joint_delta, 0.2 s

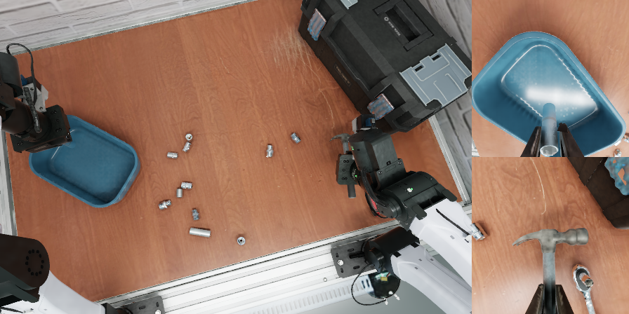R joints 11 57 29 -37 14 23, 225 -298 72, 44 -15 -89, -26 -97 3, 13. L joints 2 123 114 -80 0 -5, 418 322 123, 0 1 -100, 9 -100 0, 14. Camera 153 -1 768, 20 -6 -98, -25 -97 0

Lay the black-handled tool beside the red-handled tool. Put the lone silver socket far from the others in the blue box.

R194284444395235136487 L529585516569502618486
